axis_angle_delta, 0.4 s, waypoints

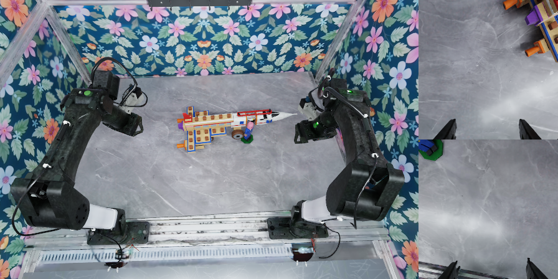R 262 -340 186, 14 8 -99, 19 -98 -6, 64. L 303 247 217, 31 -19 -93, -44 -90 4, 55. Camera -148 10 877, 51 -2 -86, -3 -100 1

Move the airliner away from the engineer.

right position: -2.2 -1.9 -0.7; rotation: -0.19 -0.03 -0.98 15.1; gripper: 6.3
left position: -3.3 5.7 -3.3; rotation: 0.20 0.49 0.85 17.3; gripper: 5.6
